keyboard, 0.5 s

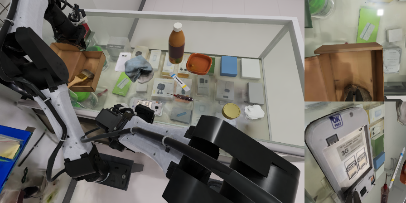R -62 527 196, 25 71 66, 32 -70 63, 0. L -345 439 474, 5 99 14, 98 -1 -22, 2. Camera 548, -9 91 41, 99 10 0

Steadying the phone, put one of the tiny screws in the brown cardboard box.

R> w1 j1 L> a3 f27 s4 x1
